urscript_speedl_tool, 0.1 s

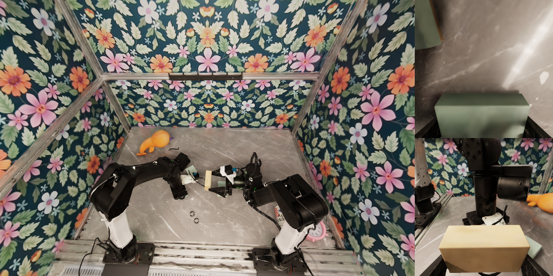R 1 698 365, -100 5 8, 8 2 100, 75. L -166 834 385, 5 100 1, 41 -1 -91, 81. Camera 853, -2 74 67, 100 3 0

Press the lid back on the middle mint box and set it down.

speedl(in_tool([0.000, 0.000, 0.000, 0.00, 0.00, 0.00]), a=5) # right
rq_move(56) # right
speedl(in_tool([0.022, 0.008, -0.105, -0.05, 0.15, 0.04]), a=5) # left
rq_move(38) # left
